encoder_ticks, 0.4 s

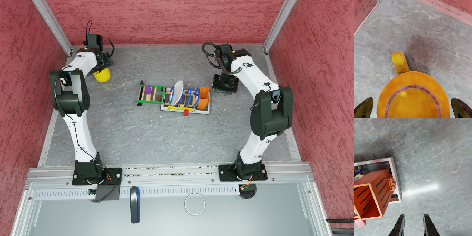R joints 13 98 82 -68 3 28, 327 -235 131, 10 -3 -99, -27 -96 0, 26. L joints 1 124 97 -31 -17 -25, 537 358 84, 49 30 -82, 51 -86 -1, 98. Camera -195 -17 917, 46 -2 -89, -3 -100 0
2200,3161,2981,1272,2078,2372,26,2054,3457,3154,1691,1858,1760,98

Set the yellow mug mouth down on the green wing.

2200,3161,2981,1272,2078,2372,26,2053,3456,3144,1699,1864,1767,99
